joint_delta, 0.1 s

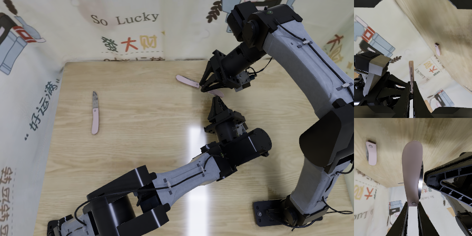R joints 16 123 113 -80 -43 104, 364 -83 162, -20 66 -73, -98 -10 17, 18. L joints -69 131 88 11 -71 103, 334 -121 125, 98 8 -17, -18 68 -71, 7. Camera 108 17 705, 30 -3 -95, -9 -100 0

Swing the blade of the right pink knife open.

R500500500500500500486 L507506513493510498499
